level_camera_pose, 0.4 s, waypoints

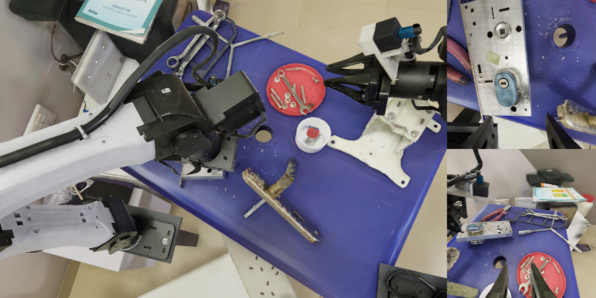R 134 481 279, -92 27 30, 31 2 95, 22. L -78 551 171, 4 99 15, 98 -1 -19, 55. Camera 663, -10 95 31, 99 10 0
R534620320408527530531502595022 L480638293504599515598499481055

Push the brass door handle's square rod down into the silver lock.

L503632283491595529579525444056
